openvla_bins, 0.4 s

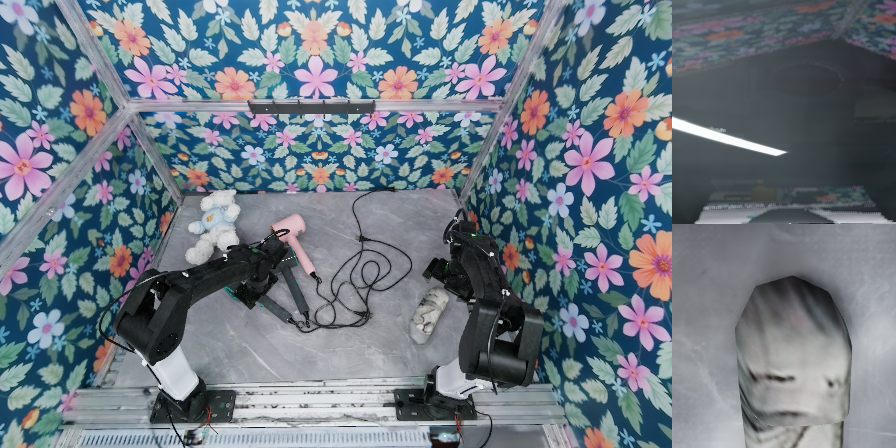R 312 187 855, 1 57 82, 79 50 -36, 89. L -244 212 906, -24 47 85, 57 -64 52, 72. Camera 883, 1 -62 -78

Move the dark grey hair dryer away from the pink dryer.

121 114 95 142 143 126 239 127 130 131 127 127 128 81
